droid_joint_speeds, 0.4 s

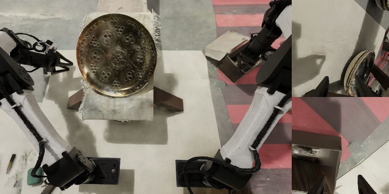R joints -24 147 127 -73 6 112, 434 -413 142, -7 -7 -99, -69 72 0, 50. L joints 36 157 128 -78 41 24, 429 378 110, 22 -66 -72, 22 -68 70, 42. Camera 58 1 699, 36 2 -93, 2 -100 -1

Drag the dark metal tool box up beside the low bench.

[0.06, 0.30, 0.16, -0.01, 0.30, 0.10, 0.61, 0.00, 0.00, 0.00, 0.00, 0.00, 0.00, 0.55]
